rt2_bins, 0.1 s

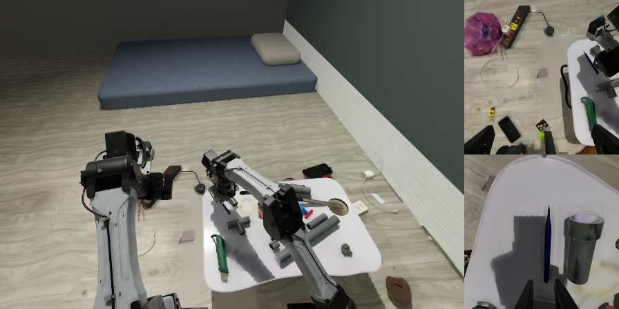R 395 72 58, 5 3 -100, 51 -86 0, 23. L 274 272 313, 48 -1 -88, -1 -100 1, 95. Camera -103 72 847, 69 -4 -72, -4 -100 2

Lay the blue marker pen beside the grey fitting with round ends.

0 130 129 122 129 126 127 197 128 128 128 128 128 128 0
